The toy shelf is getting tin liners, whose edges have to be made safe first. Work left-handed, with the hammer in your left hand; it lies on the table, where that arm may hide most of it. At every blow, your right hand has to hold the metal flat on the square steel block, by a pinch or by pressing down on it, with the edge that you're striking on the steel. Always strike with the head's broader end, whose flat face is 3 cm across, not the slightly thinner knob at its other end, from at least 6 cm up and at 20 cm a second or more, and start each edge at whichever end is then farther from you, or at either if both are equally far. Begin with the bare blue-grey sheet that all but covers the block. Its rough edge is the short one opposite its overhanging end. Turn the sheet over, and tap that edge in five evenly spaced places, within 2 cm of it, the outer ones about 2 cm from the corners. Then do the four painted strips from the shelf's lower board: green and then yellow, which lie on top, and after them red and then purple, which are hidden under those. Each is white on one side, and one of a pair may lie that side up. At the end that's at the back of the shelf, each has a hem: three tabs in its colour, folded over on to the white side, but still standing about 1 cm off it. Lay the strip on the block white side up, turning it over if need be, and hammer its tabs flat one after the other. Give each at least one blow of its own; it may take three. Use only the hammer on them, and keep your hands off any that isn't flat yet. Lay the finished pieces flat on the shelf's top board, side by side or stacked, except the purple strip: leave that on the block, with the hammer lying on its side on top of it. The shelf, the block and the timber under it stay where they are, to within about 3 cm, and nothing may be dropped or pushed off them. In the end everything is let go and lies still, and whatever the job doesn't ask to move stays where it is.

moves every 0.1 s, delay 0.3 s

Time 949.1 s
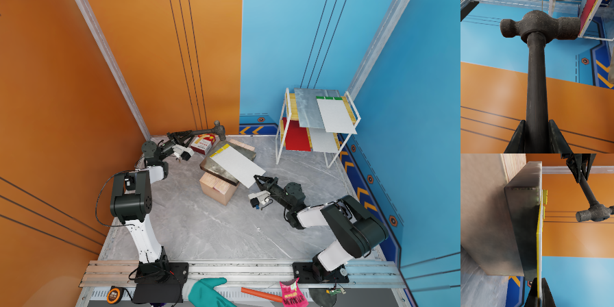C551 R523679363430505571497400505003 L455648401581483556520598501021

L501546490501501529490
L502545488498501527490
L498542491497501516490
L495536493497502507490
L492528494495502497490
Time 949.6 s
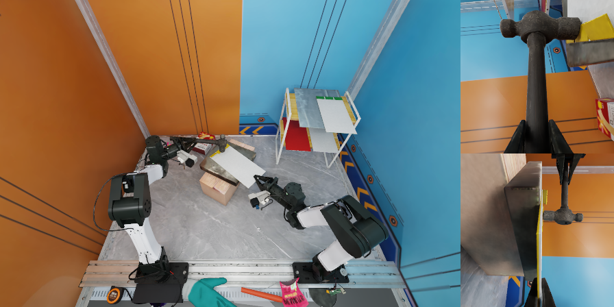C551 R523679363430505571497400505003 L456659402582505557490599505021

L492518495493502490490
L487509494493503485490
L485499493495504484490
L486489491499505485490
L494485488503506489490
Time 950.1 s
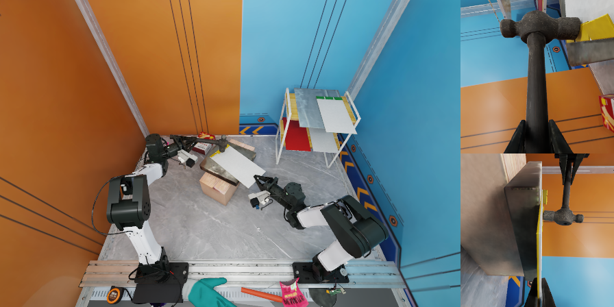C551 R523679363430505571497400505003 L456659402581506558489599506021

L501483485504509491490
L504486483504510493490
L504491484503509494490
L501495486502508495490
L498497489501505495490
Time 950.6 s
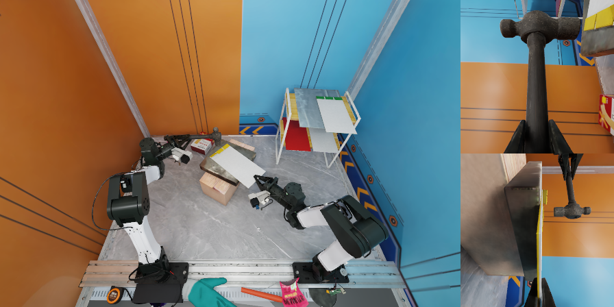C551 R523679363430505571497400505003 L450655403579495562506600500021

L496499491501504495490
L495500493500503495490
L496502494500503496490
L497505495500502497490
L498506496
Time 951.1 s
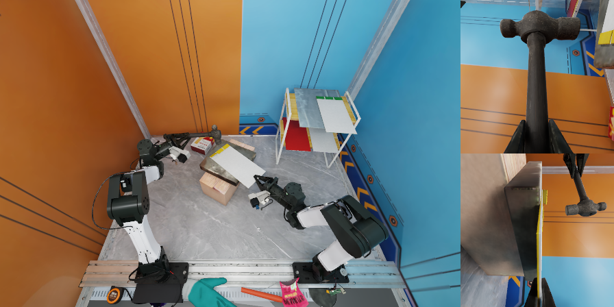C551 R523679363430505571497400505003 L450650401581488557513599502021

L498507497
L498508498
L498509499
L498510500
L498509500
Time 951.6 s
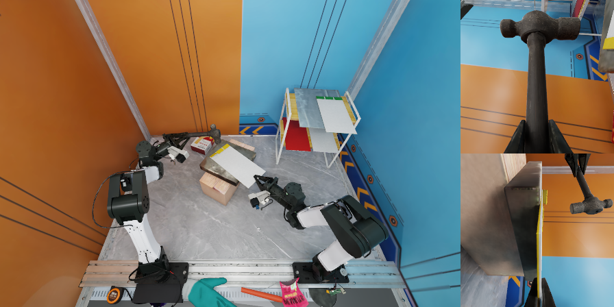C551 R523679363430505571497400505003 L450649400582485555516599502021

L498507500
L499503500
hold
hold
hold
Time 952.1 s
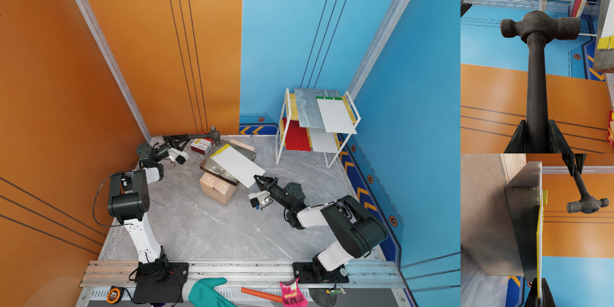C551 R523679363430505571497400505003 L449651399582486555516599501021

L513482501501500493490
L525465501502499486490
L522482502503498496490
L517503502503497508490
L505524502504497519490
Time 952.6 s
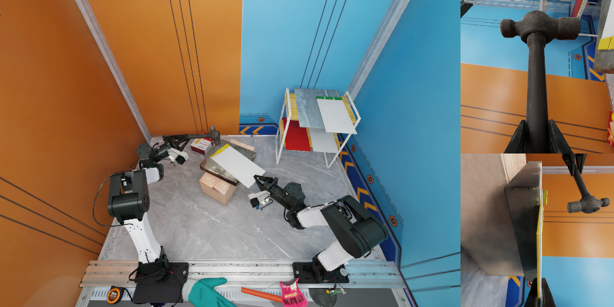C551 R523679363430505571497400505003 L450650399582484555518598501021

L497536502503495525490
L497539498504497529490
L500537494505499531490
L503534491502501529490
L503543491495502527490
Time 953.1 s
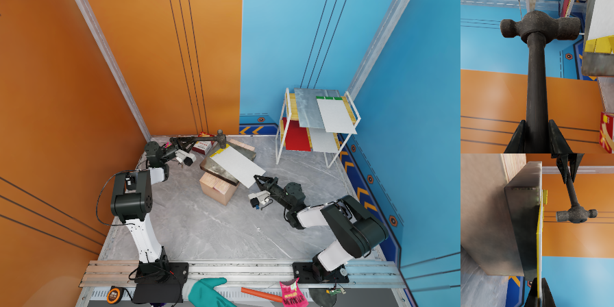C551 R523679363430505571497400505003 L455659401582494557508600499021

L500540494494502517490
L497534495496503508490
L495526495494502498490
L494515496492502491490
L488504495492503484490
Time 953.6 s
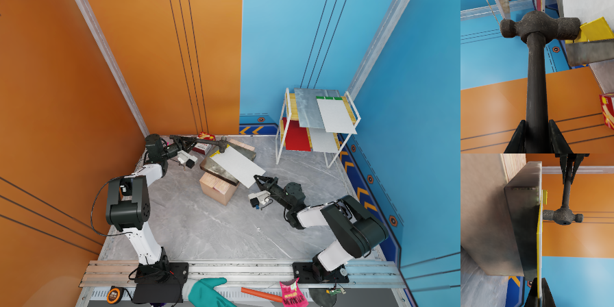C551 R523678363430505571497400505003 L457658400581507558485598510021

L484490494493505480490
L482474492497506479490
L484457489502507478490
L496456485506510485490
L507463482508511492490
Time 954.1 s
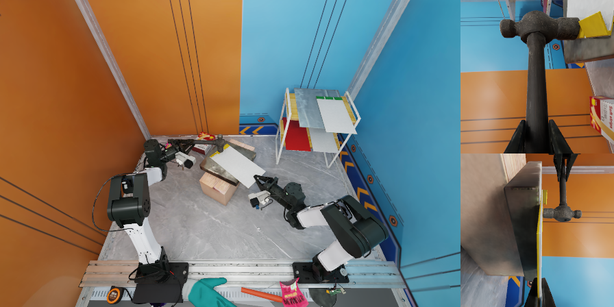C551 R523678363430505571497400505003 L452662402579501562500600498021

L512476484507511498490
L511485488505509501490
L509490492504506501490
L507491494504505502490
L506492496504503501490
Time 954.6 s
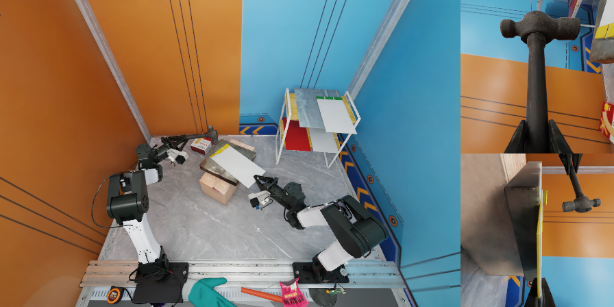C551 R523678363430505571497400505003 L446654401579487560517599498021

L504494499503502501490
L503494501
L500496502
L499497503
L498499503
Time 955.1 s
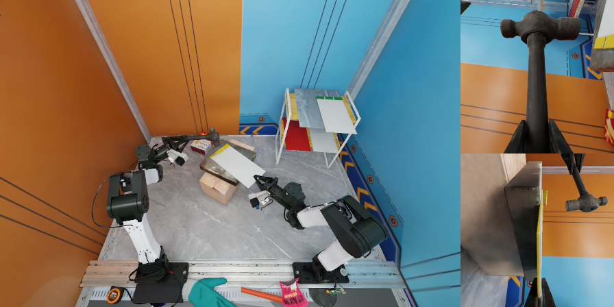C551 R523678363430505571497400505003 L448652398582486555516599501021

L498500503
L498500502
L498501502
L498501502
L498501502
L498501502
L498501502
L499501502
L499500502
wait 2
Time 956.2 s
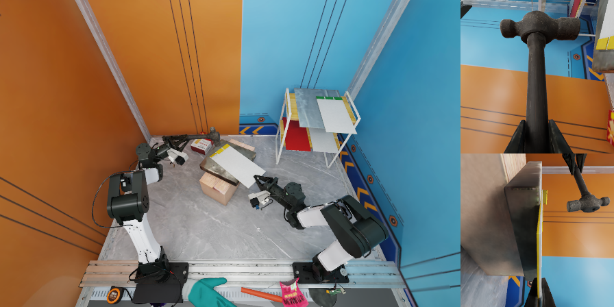C551 R523678363430505571497400505003 L449651398583486555516599501021

hold
hold
hold
hold
R500500500501500499498 L499498494497499495490
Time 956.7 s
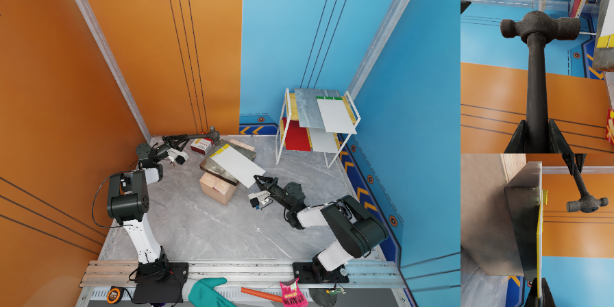C551 R523679363430505571497400505003 L448651399582486556516599501021

L497496489494499489490
L495494484491498484490
L495493479490498480490
L495489477490498479490
L494483476492497479490
L495494480497497493490
L497506484503497507490
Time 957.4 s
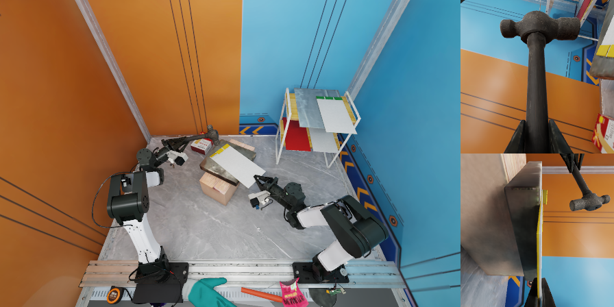C551 R523679363430505571497400505003 L448654397578482559529595490021

L499519486506498519490
L500534488505499526490
L502545488503500530490
L504551487501502531490
L505553485501504532490
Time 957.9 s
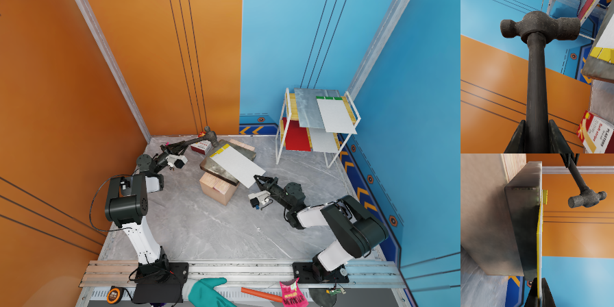C551 R523679363430505571497400505003 L446658394574485565531594486021

L506552484501506532490
L505543486498506519490
L503536487493506504490
L500539487489505497490
L501525487490506491490
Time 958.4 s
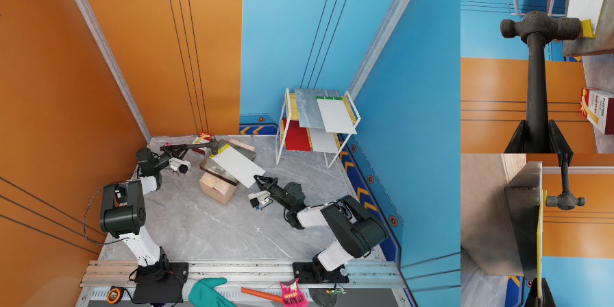C551 R523678363430505571497400505003 L446661394574502568500600498021

L502509487492507485490
L503504486494507486490
L505484485499508483490
L508464484504509481490
L509461483507510484490
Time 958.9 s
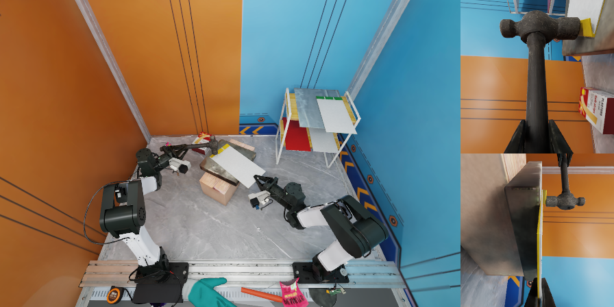C551 R523678363430505571497400505003 L445663394573501569506600493021

L510455482509510484490
L510453483509509483490
L509460485508508486490
L507486488507506499490
L506512492505504512490
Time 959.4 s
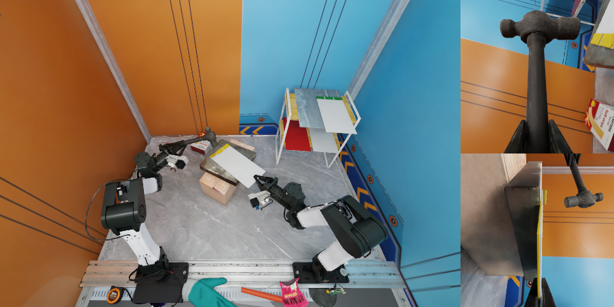C551 R523678363430505571497400505003 L445654393571486569527596492021

L506535494503503521490
L506548493501503527490
L506553491500504530490
L506554488500504532490
L506551485501506532490
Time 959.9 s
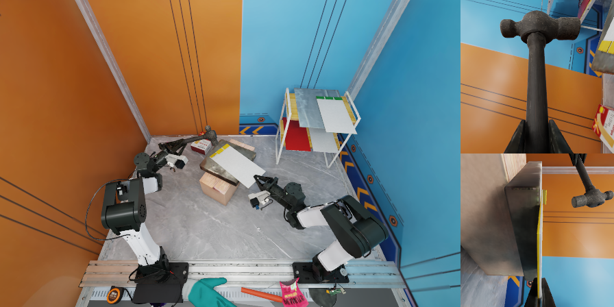C551 R523678363430505571497400504003 L446653393573485567523597496021

L507549483503507533490
L505541485498507518490
L502534486493506504490
L499537488489505497490
L499522488490505490490
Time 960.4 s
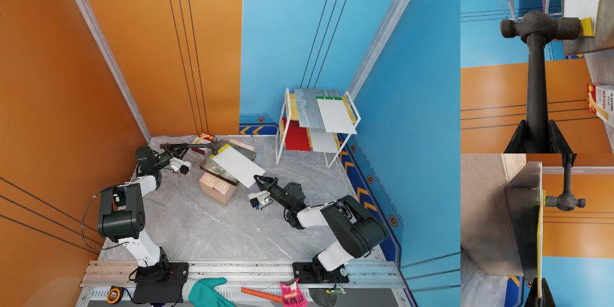C551 R523678363430505571497400504003 L448659393574503567491599505021

L500506487493506485490
L501502487495507485490
L504482486500509483490
L507462484506510481490
L511460482508511485490
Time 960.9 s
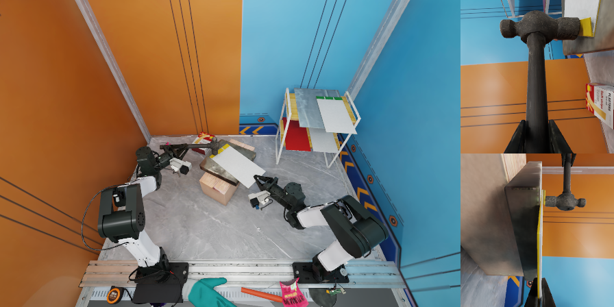C551 R523678363430505571497400504003 L447660393572503569496600500021

L512454480511511484490
L512452481510510483490
L511460483509509486490
L509487486507507499490
L508513489505505512490
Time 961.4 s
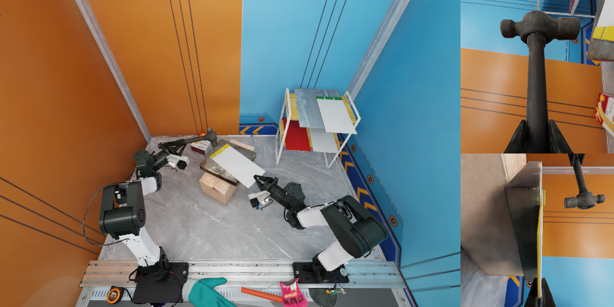C551 R523678363430505571497400504003 L445651393571487569518598500021

L506534492502504522490
L507548492500504527490
L506552490499504530490
L506550487500504531490
L506547484498505529490
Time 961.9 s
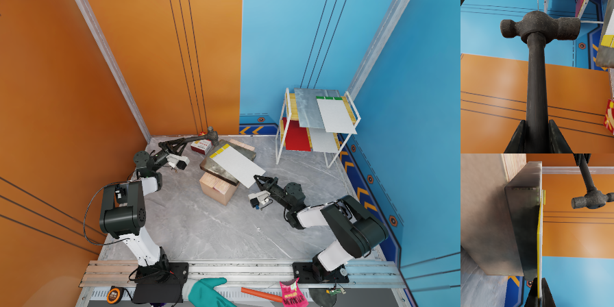C551 R523678363430505572497400504003 L447651392573487567514599504021

L506547483496506527490
L503543486494506516490
L499538488493506505490
L497531489491505494490
L496520489491506487490
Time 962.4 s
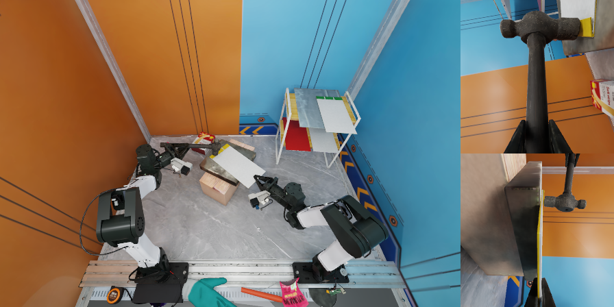C551 R523678363430505572497400504003 L449657392573506568484598509021

L492511489492506483490
L490501487494507482490
L491490486499508484490
L498485484502510489490
L505480482505512491490
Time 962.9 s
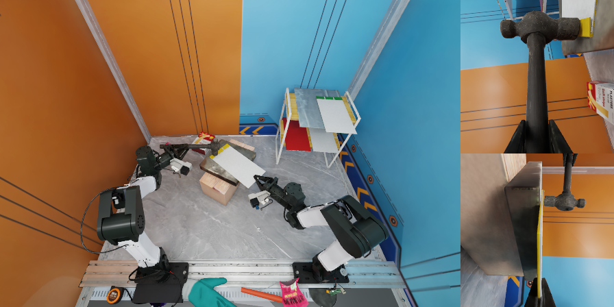C551 R523678363430505572497400504003 L447660392572504569492600502021

L509481480505513492490
L509484480505514493490
L507488481504513494490
L505491483503511495490
L504492484502510495490
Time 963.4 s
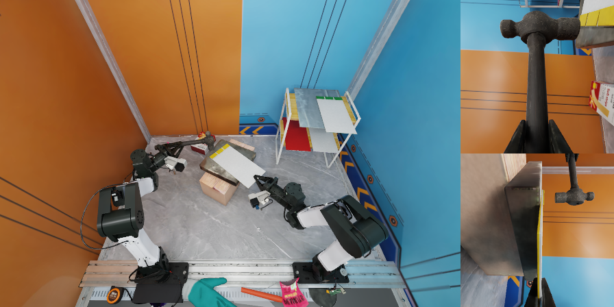C551 R523678363430505572497400504003 L442656393570495571507600501021

L503492486502509495490
L503495487502508496490
L504499488502507498490
L505501489501507500490
L505503490501506500490
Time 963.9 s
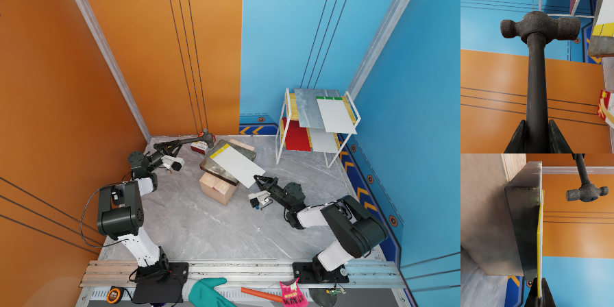C551 R523678363430505572497400504003 L441651391572487568515599502021

L504504491500506501490
L503504491500505501490
L503505492500505501490
L502505495500503500490
L502506497
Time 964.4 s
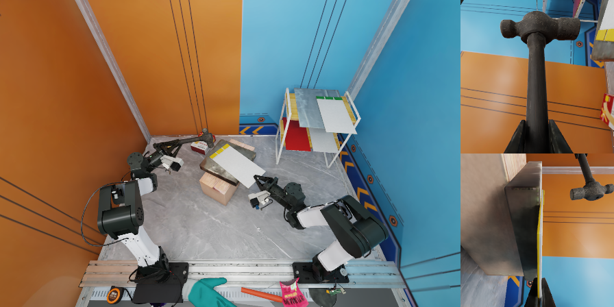C551 R523678363430505572497400504003 L442650390574485565516599503021

L500506500
L499504501
L499502502
L498502502
L498502502
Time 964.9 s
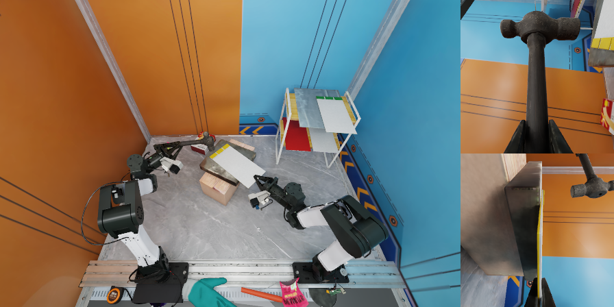C551 R523678363430505572497400504003 L443650388577485562516599504021

L498501503
L498501503
L498501503
L498501503
L498501503
L499500502
L499500502
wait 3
L501499499
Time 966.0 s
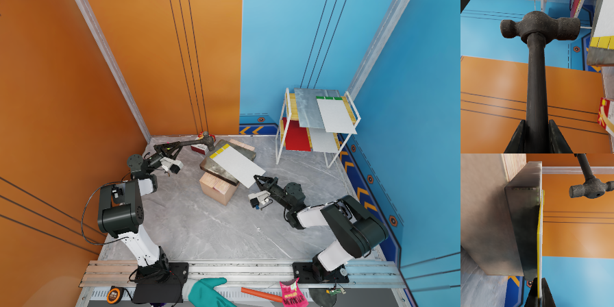C551 R523678363430505572497400504003 L442651388576486563517599503021

L501499499
L513481501503501494490
L524465504504502487490
L521481504504501496490
L515500502506501509490
L505521500505500520490
L499534500504499527490
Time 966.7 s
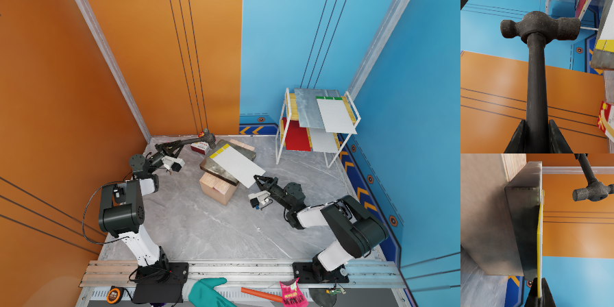C551 R523678363430505572497400504003 L445650389575483564522597500021

L501539496504501531490
L503538491505503533490
L506533488502505530490
L506542487497506528490
L503538490495506517490
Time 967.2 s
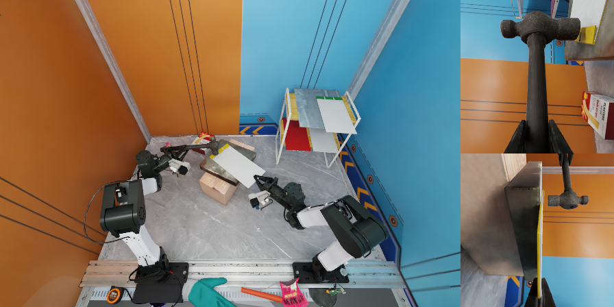C551 R523678363430505572497400504003 L447662392574500567503600497021

L500533491496505507490
L497525491495505497490
L497515491494505490490
L491503491494506484490
L487489490496507481490
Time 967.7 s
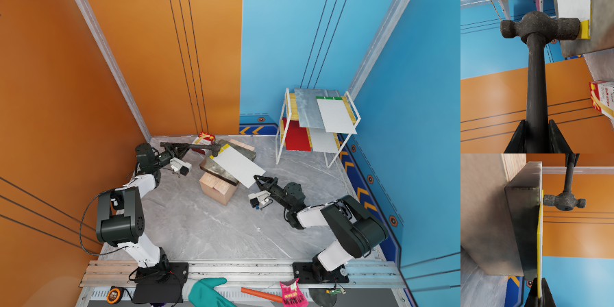C551 R523678363430505572497400504003 L449658391575507566484598508021

L485473488501508479490
L487455485506509479490
L500454481510512486490
L510461479511513494490
L515473480510513500490
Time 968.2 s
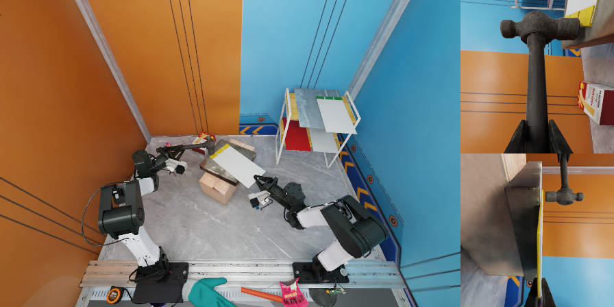C551 R523678363430505572497400504003 L440662394570499571507600494021

L514483483508512502490
L512487486507509503490
L510489488506508503490
L508492491505506503490
L505494495504504502490
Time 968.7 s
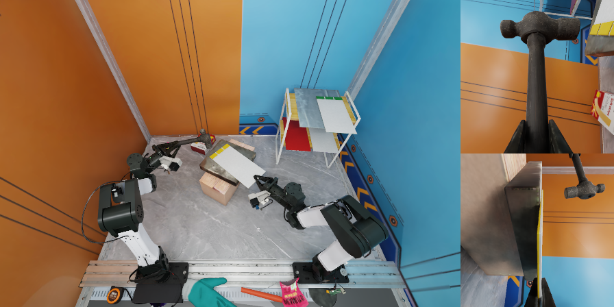C551 R523678363430505572497400504003 L439653391573487567519598498021

L502495498
L500497501
L498499504
L498499504
L498499504
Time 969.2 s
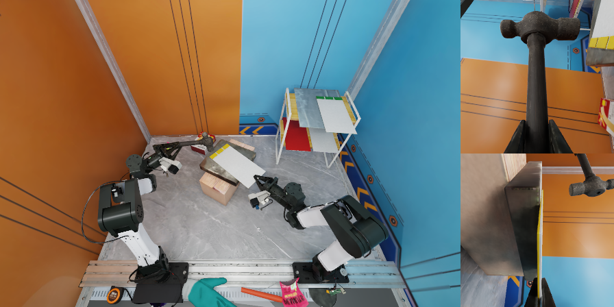C551 R523678363430505572497400504003 L442651388578486561516599503021

L498500504
L498500504
L498501504498498499490
L498501504
L498501503
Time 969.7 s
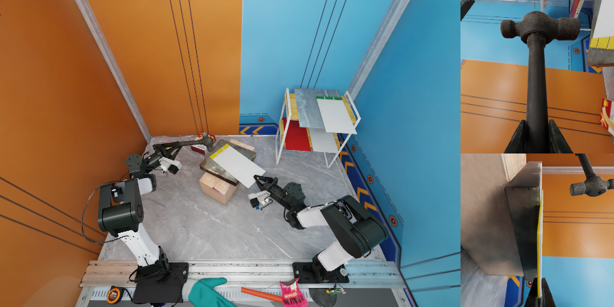C551 R523678363430505572497400504003 L442651388578485561516599504021

L499500502
hold
hold
L501498498
L501498498
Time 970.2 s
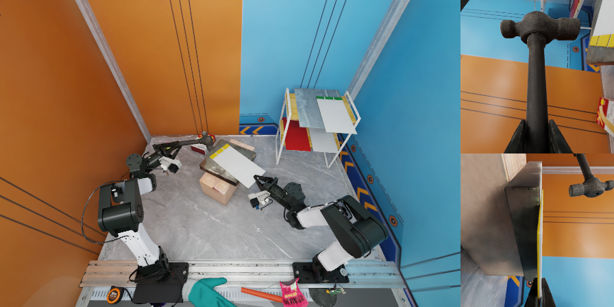C551 R523678363430505572497400504003 L441651389577486562517599501021

L501498498
L501498498
L501498498
L501499498
L496498508501499501490
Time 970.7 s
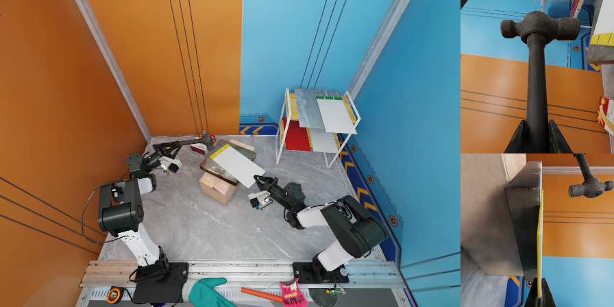C551 R523678363430505572497400504003 L441651389576486563517599501021

L491498517501497500490
L486498526501496500490
L483504532498494499490
L481511535496493498490
L479514536494492497490
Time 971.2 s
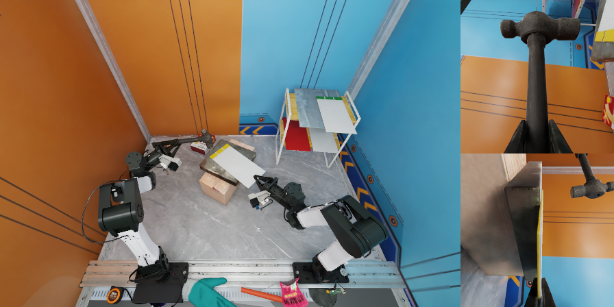C551 R523678363430505572497400504003 L440648391577485562515599505021

R502485499503500503498 L483513527495493497490
R504469497506500505498 L486511518496494498490
R504463496507500507498 L490509509497496498490
R505451498508500507498 L492506506498498499490
R505439502510500509498 L493505505
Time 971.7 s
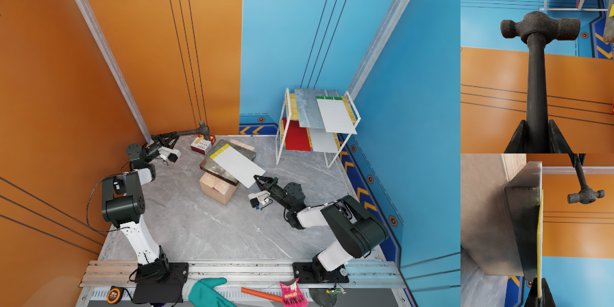C551 R523678363430506572497400505003 L437649401574485566515599506021

R506426504512501510498 L493505505
R504429506512501511498 L493506504
R504420508514502513499 L495504502
R503425508515502513499 L498501501
R502428508516502514499
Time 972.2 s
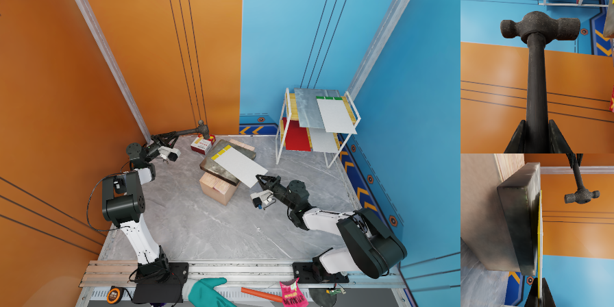C551 R525674361430510571494401508003 L435650403573485567516599504021

R504416509518503515499 L502498499
R504417509519503515499 L502498499
R504418508519503515499 L502498499
R504422506520503516499 L502498499
R504422506521502516499 L502498499
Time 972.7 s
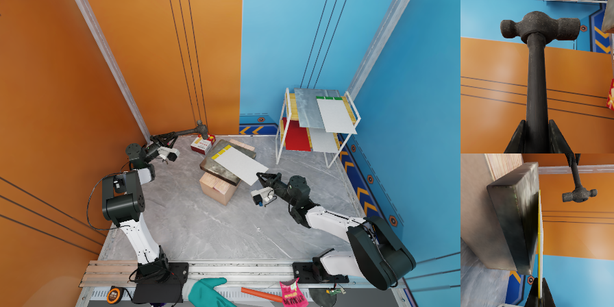C551 R525671361431514571492401512003 L434651403571486569516599503021

R504423506521502516499 L502498499
R504423506521502516499 L502499499
R502425505522502516499 L501499499
R500428503523501514499
R501418502524501513499
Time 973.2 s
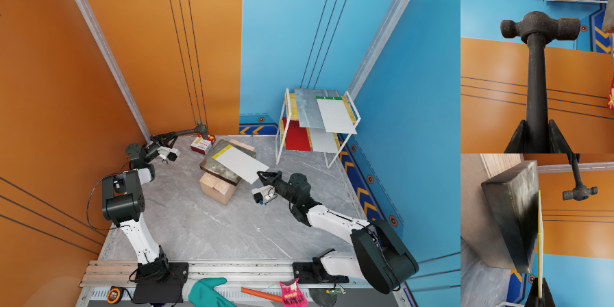C551 R526670362431516571492401515003 L434651403571486569516599504021

R500427501523500511499 L501499499
R501436500520500510499 L501499499
R503441501517501508499
R504439502515501506499
R506429504515502506499
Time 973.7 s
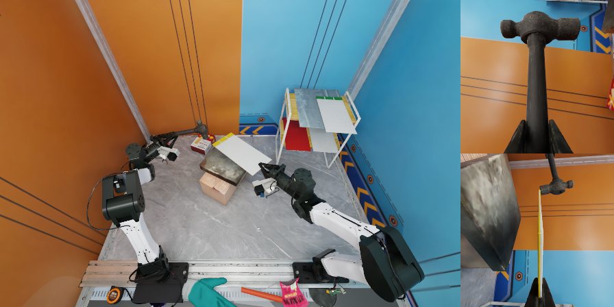C551 R527656364433506574500400508003 L434651403571486569517599503021

R505432502516502507499
R508435502516503506499
R510440504514504505499
R513438507513506505499
R511442506513505505499
